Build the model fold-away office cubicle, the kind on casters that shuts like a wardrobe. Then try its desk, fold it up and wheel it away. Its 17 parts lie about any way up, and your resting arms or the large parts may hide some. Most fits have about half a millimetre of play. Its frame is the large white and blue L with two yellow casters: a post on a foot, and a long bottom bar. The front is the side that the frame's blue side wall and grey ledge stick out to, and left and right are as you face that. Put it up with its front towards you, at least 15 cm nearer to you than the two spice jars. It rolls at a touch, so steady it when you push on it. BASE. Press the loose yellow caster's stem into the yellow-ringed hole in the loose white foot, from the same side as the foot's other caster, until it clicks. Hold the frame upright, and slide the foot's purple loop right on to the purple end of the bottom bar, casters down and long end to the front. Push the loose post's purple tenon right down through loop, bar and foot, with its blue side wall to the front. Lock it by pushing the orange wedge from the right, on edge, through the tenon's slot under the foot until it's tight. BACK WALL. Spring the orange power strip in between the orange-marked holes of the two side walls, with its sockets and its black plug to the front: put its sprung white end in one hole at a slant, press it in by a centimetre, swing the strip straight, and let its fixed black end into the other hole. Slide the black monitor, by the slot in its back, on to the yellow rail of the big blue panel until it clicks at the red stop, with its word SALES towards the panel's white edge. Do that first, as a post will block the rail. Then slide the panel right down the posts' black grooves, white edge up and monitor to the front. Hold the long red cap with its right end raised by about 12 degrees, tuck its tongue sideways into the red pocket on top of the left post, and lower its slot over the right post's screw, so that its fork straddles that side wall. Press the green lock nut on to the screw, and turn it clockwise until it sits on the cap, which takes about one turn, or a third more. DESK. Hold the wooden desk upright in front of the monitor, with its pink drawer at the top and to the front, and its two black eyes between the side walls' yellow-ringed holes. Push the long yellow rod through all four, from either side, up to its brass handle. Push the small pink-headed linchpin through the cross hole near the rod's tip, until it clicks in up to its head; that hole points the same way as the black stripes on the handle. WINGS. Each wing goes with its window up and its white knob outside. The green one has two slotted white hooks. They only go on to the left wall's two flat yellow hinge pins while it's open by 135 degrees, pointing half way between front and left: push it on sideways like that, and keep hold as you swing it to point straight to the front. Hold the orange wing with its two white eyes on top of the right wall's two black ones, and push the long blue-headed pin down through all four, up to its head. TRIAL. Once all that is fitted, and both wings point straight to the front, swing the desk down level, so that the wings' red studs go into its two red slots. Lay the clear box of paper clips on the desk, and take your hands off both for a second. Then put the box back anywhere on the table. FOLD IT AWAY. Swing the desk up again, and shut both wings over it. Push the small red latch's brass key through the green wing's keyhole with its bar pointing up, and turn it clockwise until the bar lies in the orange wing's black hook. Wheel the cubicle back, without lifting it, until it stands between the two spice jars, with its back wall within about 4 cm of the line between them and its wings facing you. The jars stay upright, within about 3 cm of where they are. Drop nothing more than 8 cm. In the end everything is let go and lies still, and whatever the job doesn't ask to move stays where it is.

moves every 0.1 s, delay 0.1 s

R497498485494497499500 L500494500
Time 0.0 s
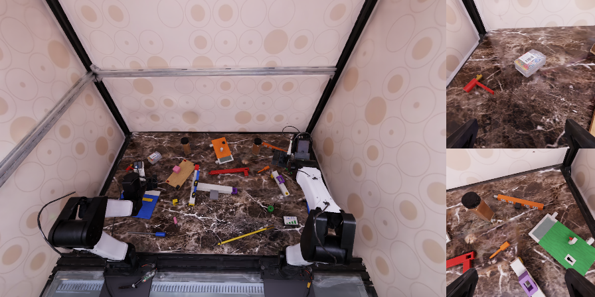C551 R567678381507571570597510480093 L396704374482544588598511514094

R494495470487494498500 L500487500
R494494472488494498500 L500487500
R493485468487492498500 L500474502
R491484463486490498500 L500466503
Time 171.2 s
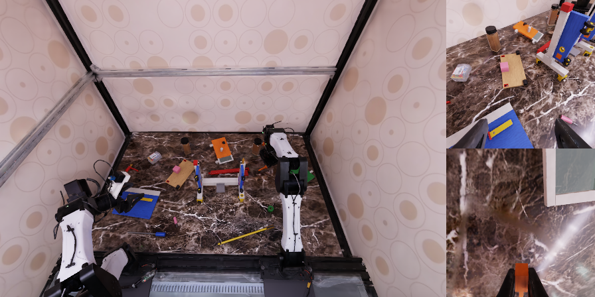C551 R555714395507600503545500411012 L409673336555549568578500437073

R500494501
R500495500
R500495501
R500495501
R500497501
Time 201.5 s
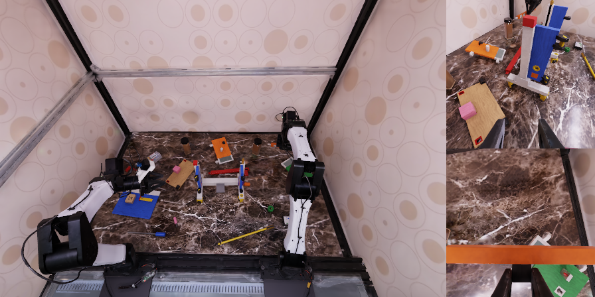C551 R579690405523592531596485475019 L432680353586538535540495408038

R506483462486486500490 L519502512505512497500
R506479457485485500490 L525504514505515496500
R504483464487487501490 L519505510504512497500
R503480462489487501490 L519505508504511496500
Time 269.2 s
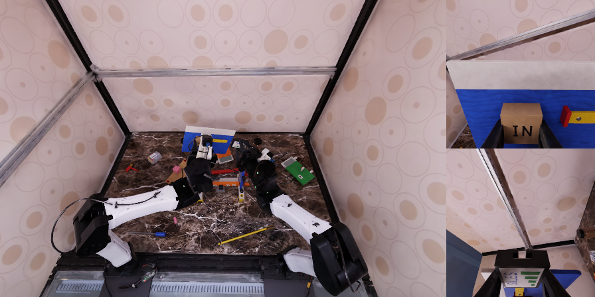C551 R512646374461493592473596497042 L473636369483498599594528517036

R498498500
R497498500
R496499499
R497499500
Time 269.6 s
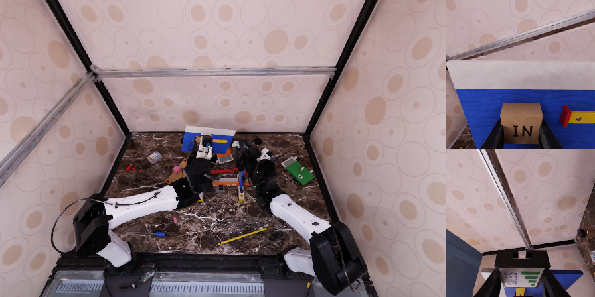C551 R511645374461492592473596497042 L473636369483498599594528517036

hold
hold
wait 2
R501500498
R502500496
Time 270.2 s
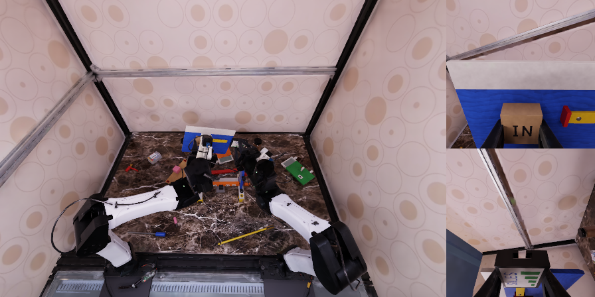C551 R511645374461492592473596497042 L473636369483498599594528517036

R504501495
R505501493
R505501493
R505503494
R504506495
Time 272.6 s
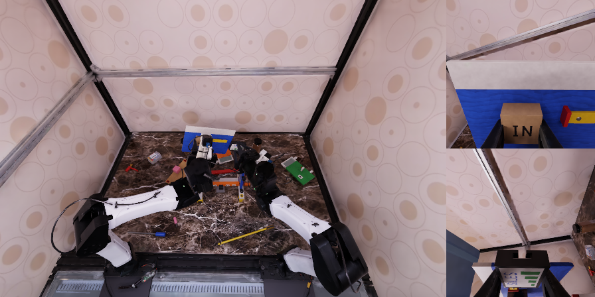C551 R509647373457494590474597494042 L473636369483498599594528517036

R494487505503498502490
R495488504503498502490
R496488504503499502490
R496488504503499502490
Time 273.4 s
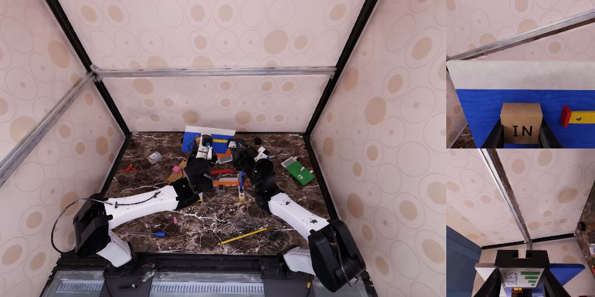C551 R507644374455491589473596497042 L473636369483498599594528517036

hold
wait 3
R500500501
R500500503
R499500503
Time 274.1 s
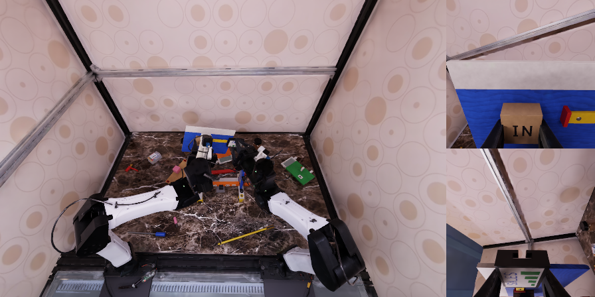C551 R507644375455490589473596497042 L473636369483498599594528517036

R499500503
R498499501
R498499500
R497499500
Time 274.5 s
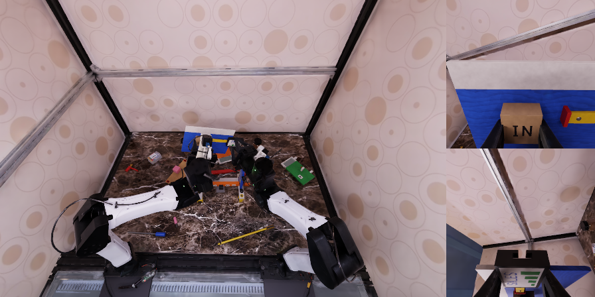C551 R507644375455490589473596497042 L473636369483498598594528517036

R497499500
R497499500
hold
hold
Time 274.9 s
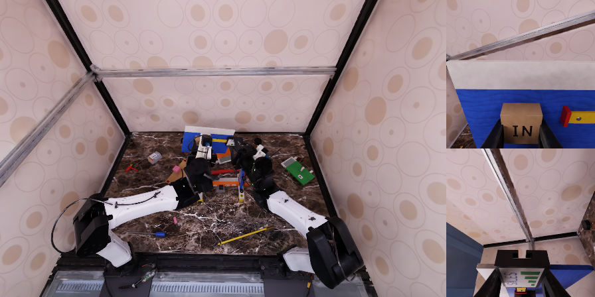C551 R506643375454490588473596497042 L472636369483498598594528517036

R500502500
hold
R500502501
hold
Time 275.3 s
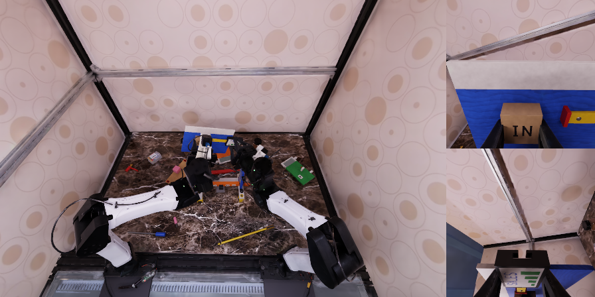C551 R506643375455490589472596497042 L472636369482498598594528518036

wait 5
R499501500
R498501500
R498501500
R497500499
R495499499
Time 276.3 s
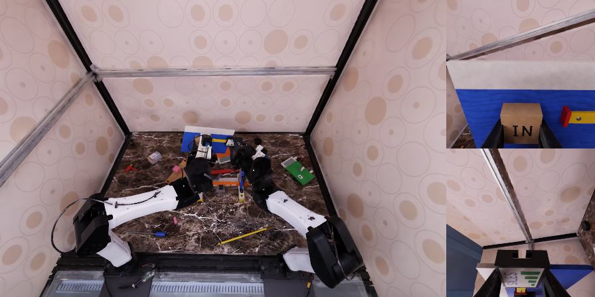C551 R505643375456491589473596497042 L472636369482498598594528518036

R493498498
R491497498 L502500499
R491497498 L502500499
R492497498 L502500499
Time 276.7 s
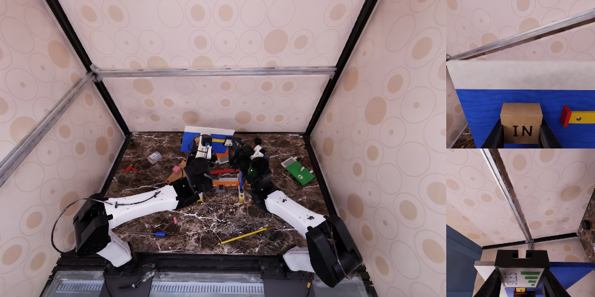C551 R503643375455491589472596496042 L472636369482498598594528518036

R493497499
R494498499
R494498499
R496499499
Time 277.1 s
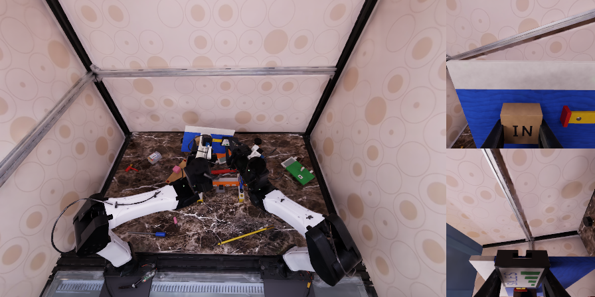C551 R501642374455490589472596496042 L472636369483498598594528517036

hold
hold
hold
hold
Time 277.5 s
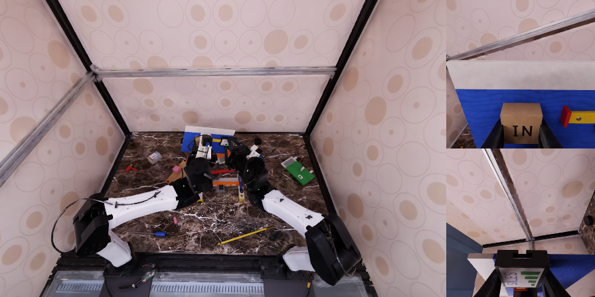C551 R500642374455490589472596496042 L472636369483498598594528517036

R498499500
R495498499
R493498499
R492498499
R493498499
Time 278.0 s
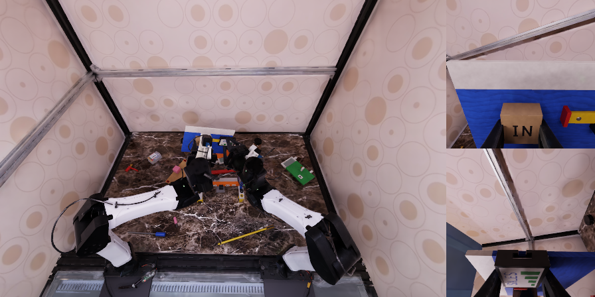C551 R498641374455490589473596497042 L472636369483498598594528517036

R494498500
R494498500
R493498500
R494498500
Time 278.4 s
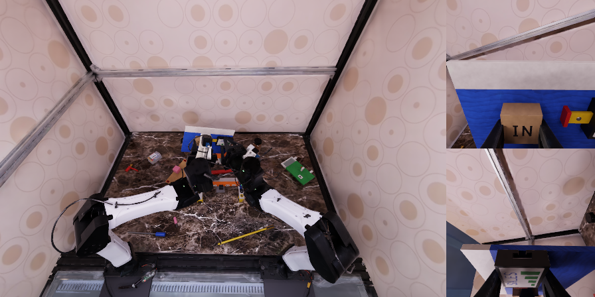C551 R495640373455490589473596497042 L472636369482498598594528518036

R494498500
R494498500
R494498500
R493498500
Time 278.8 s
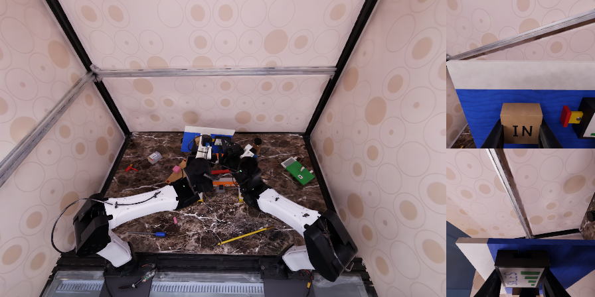C551 R494640373455490589473596497042 L472636369482498598594528518036

R491497499
R490497498 L502501500
R500500500500500500490 L503501500
R500500500 L503501500
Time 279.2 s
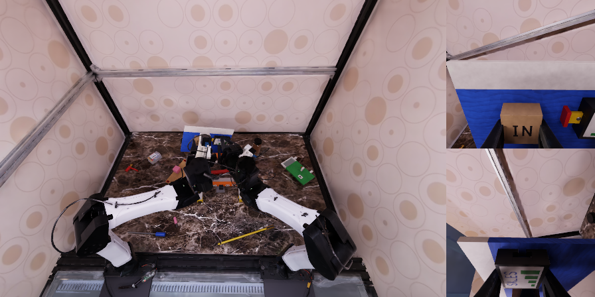C551 R493640373458491590473596497042 L472636369481498598594528519036

L503501500
L503501500
R499500499500499498490 L503501500500502499490
R499499499501499496490 L503502500501502497490
R499498500502499493490 L503504500501502493490
R500497500502500490490 L503505500502502490490
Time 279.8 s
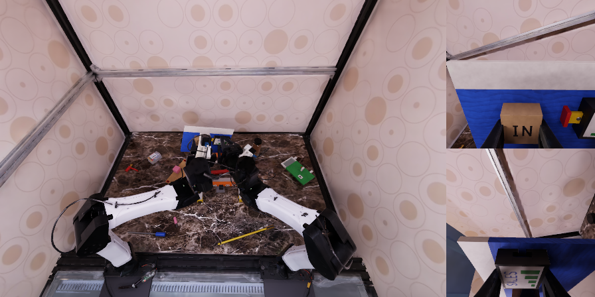C551 R493639373458491590474597498042 L471636369481498598595526519036

R500497499502500487490 L504506500503502488490
R500497499502499486490 L504507500503502486490
R500497499502499485490 L505507500503502486490
R500497499503499485490 L505508500503502485490
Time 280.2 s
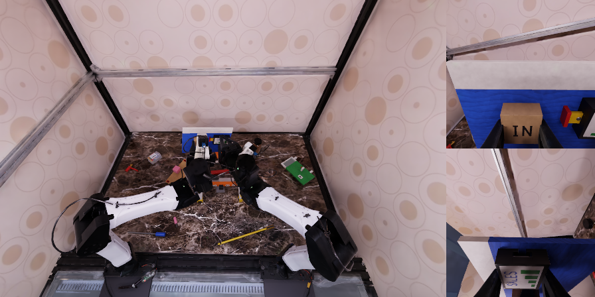C551 R493638374458494590485599500042 L471637369481497598597515519036

R499498498502499487490 L505507500503502487490
R498499498502499489490 L505507500502502489490
R498500498501498492490 L505505499502502492490
R499501499501498495490 L504503499501502495490
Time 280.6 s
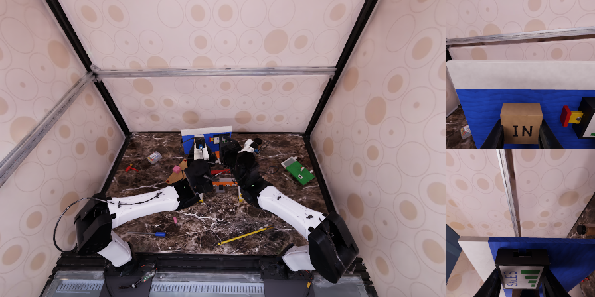C551 R494637374458496590495600502042 L472638369481497598598505519036

R499501499500499496490 L504503499501502497490
R498501498500498497490 L504502499
R498501498 L504502499
R499501499 L504502499
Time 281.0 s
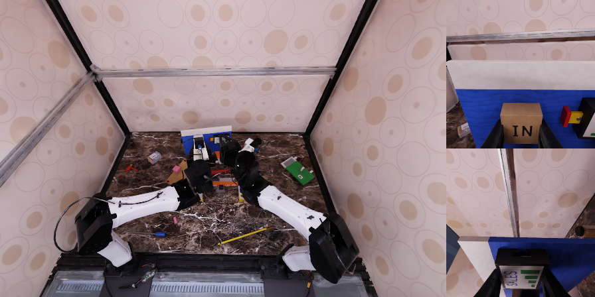C551 R494637374458497590497600502042 L472638369481497598598504519036

R499501498 L504502499
R499501498 L504502499
R499501499500499499490 L502501500500501499490
R499500499500499500490 L500500501500500500490
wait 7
R499500499500499500514
R499500499500499500512
R499500499500499500511
L494499501500497500490
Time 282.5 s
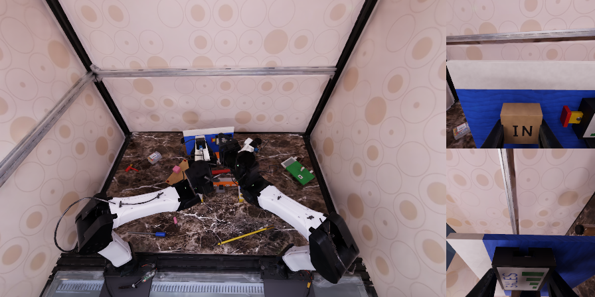C551 R493637373455497589498600502052 L474639369485497599599504515036

R502499501 L491498501500495499490
R502499501 L491498501500495499490
R502499501 L491498501500495499490
R503499501 L491498501500496499490
R505499496 L493498501500496499490
R507500490 L495497500
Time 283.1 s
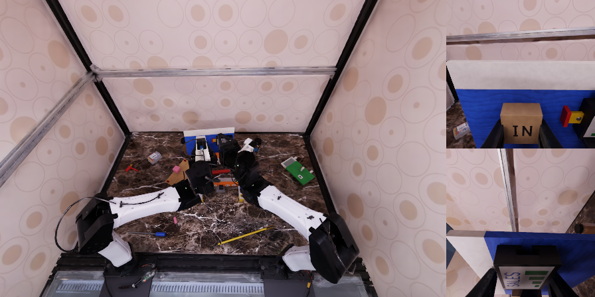C551 R492637373455497589498600502052 L474639369484497599599505516036

R511501482 L496497500
R514504476 L497497501
R522506478499499500500 L498499500
R527508484499497500500
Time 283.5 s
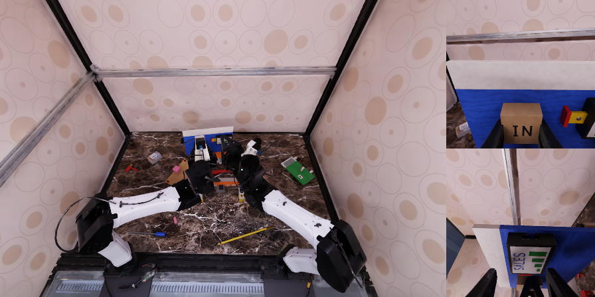C551 R497635367456494589496600505052 L473639369482497598598504518036

R520513492497496499500
R518516500496495498500
R511518504496492498500
R512519505496492498500
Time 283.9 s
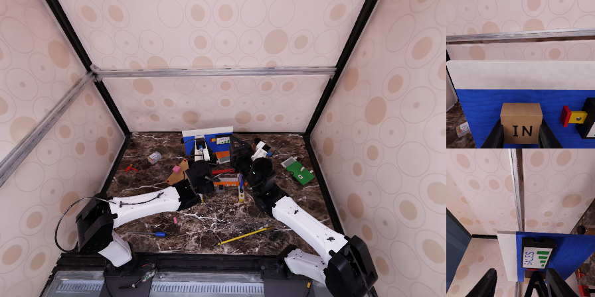C551 R505634367455493589496600506052 L473639369482497598598504518036

R510516503496492499500
R505513500496492500500
R504512498496493500500
R504512498496494500500
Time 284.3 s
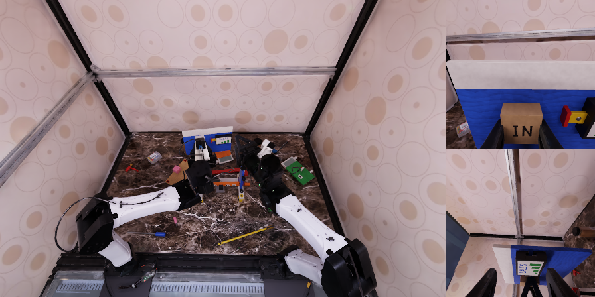C551 R509635369450494587496600505052 L473639369482497598598504518036

R505512499497494500500
R506512500497495500500
R505512500497495501500
R501512499496496501500
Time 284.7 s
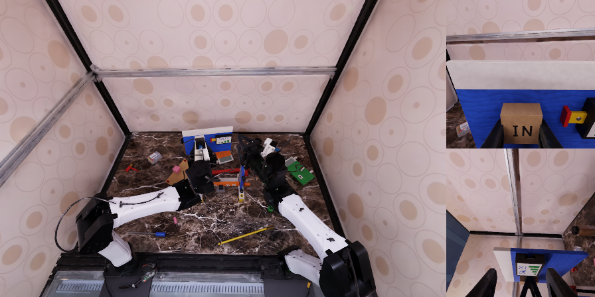C551 R511635370448494585496600505052 L473639369482497598598504519036

R499512498496497501500
R498511498497498501500
R499511499497499500500
R500511499497499500500
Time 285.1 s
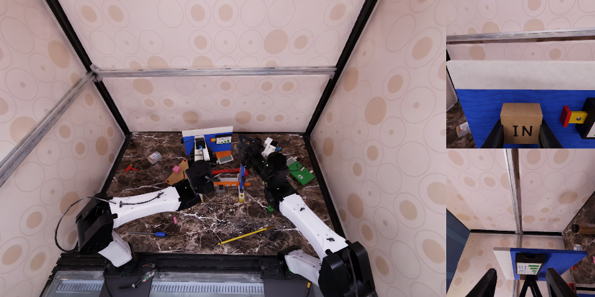C551 R511636370446495584496600504052 L473639369482497598598504519036

R500509499
R500506499
R501503500
hold
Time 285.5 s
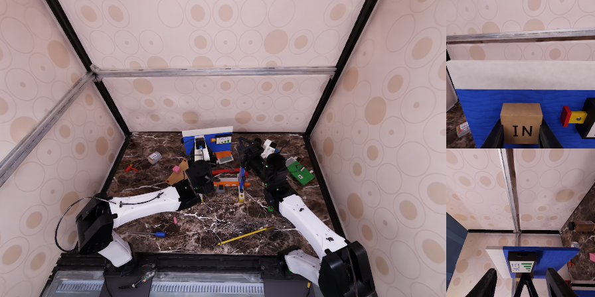C551 R511638369445496584496600502052 L473639369482497598598504519036

hold
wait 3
R500500500500500500460
R500500500500500500460
R500500500500500500473
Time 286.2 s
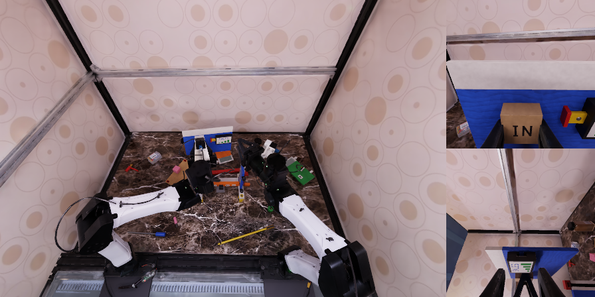C551 R511638369445497584496600501014 L473639369482497598598504519036

R500500500500500500493
hold
hold
hold
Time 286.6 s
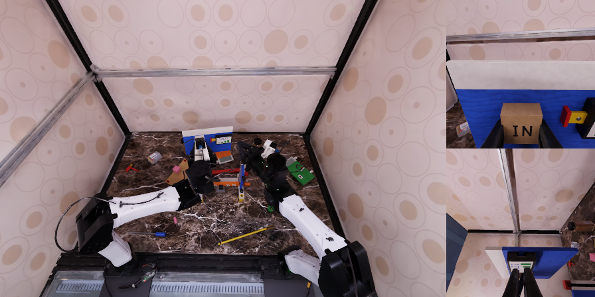C551 R511638369446497584496600501004 L473639369482497598598504519036

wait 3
R498499504
R496499509
R495499513
R493496516
R495488512
R496482510504500502500
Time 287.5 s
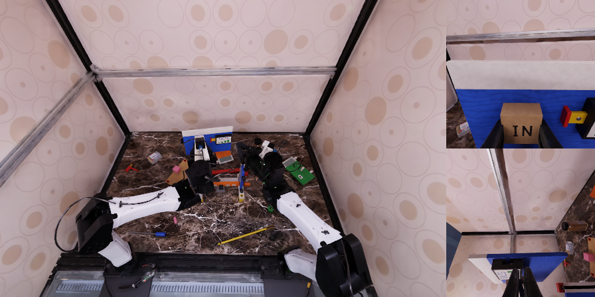C551 R510643373445501584498600497004 L473639369482497598598504519036

R496482510505500502500
R495483511504500502500
R493485509504500502500
R491485505504500502500
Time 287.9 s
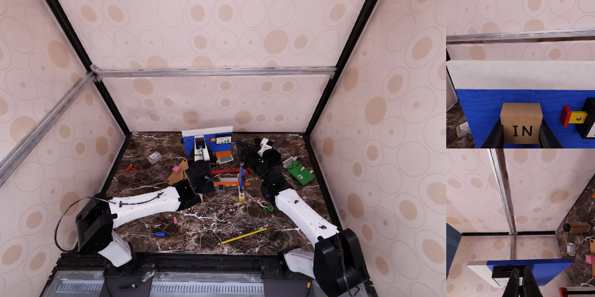C551 R509642375446501584497600497004 L473639369482497598598504519036

R489484503504500502500
R491484503504500502500
R492484503504500502500
R495485503504500502500
